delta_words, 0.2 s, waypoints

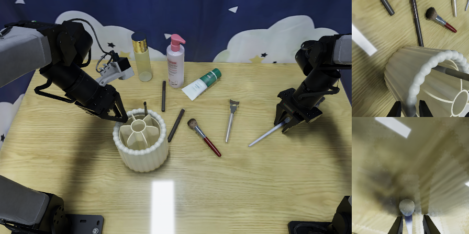R 293 602 352, -26 95 -19, 54 -2 -84, 26. L -138 499 316, 53 84 -10, 69 -50 -52, 24. Camera 616, -1 85 53, 100 1 0

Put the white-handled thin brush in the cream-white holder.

R left 1 down 3 away 4 tipaway 1 close 4 L right 0 tipaway 0 close 4
